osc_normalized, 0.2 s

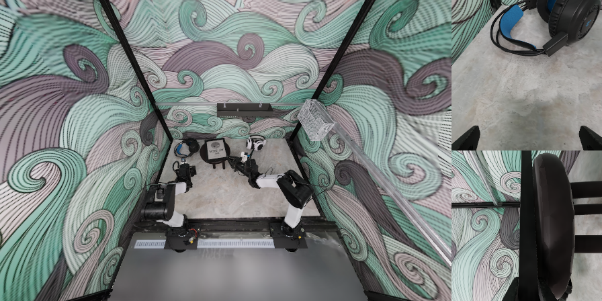R 390 41 193, 68 74 -3, -2 -2 -100, 15. L 383 353 75, 81 29 -50, 29 -95 -7, 88. Camera -121 57 878, 64 0 -76, 0 -100 0

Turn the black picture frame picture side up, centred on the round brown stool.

[-0.001, -0.002, -0.011, 0.000, 0.000, 0.000, 1.00, 0.000, 0.000, 0.000, 0.000, 0.000, 0.000, -1.00]
